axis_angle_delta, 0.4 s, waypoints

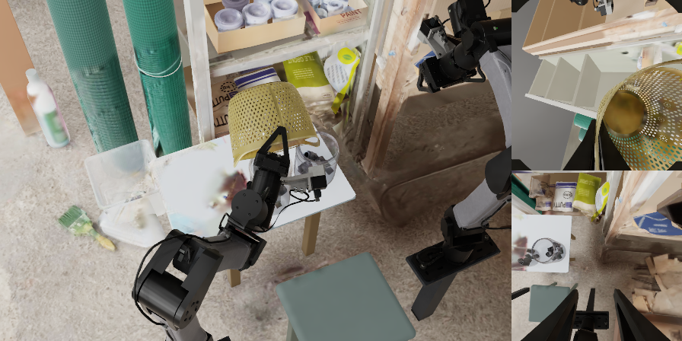R 277 -374 635, 46 1 -89, -1 -100 -2, 50. L 260 4 663, 67 -62 41, 38 -19 -91, 5. Camera -409 373 1566, 54 -25 -80, -42 -91 0

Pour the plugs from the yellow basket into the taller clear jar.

right position: 0.0 0.0 0.0; rotation: -0.41 -0.56 0.72 0.1; gripper: 5.0
left position: 0.8 -0.4 0.0; rotation: 0.45 0.89 0.00 6.2; gripper: 0.0
